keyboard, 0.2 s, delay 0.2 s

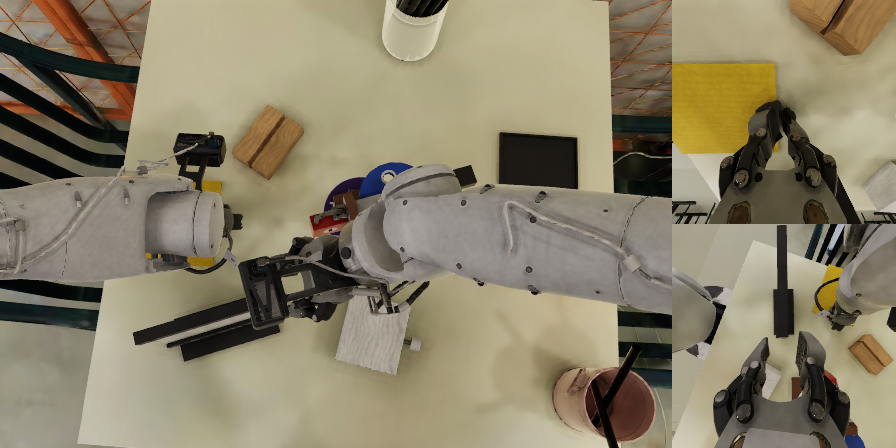R -71 732 84, -68 70 -20, -28 0 96, 38. L -181 905 222, 2 96 26, 100 -1 -5, 0. Camera 915, 0 97 23, 100 0 0

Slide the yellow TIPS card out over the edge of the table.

L> a10 w1
